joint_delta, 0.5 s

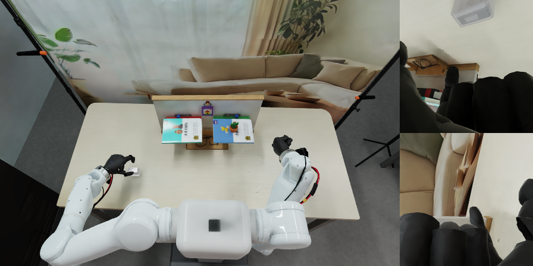R joints -91 -96 120 -134 132 -51 -79, 418 -367 273, 42 -61 -67, -83 -56 -1, 58, tips -22 -117 200, -18 -186 197, -20 -127 109, -5 -129 101, 11 -124 92. L joints 131 -25 -105 -89 30 -37 11, 346 406 135, 3 -70 -72, 99 11 -7, 51, tips -36 104 193, -34 164 190, -34 122 110, -15 126 104, -3 128 97. Camera -146 24 1277, 52 2 -85, 1 -100 -2

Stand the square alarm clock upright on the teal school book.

R500500500500500500500503t501500500i501501500 L444508560512693538581504t501501500i500499500l500500500
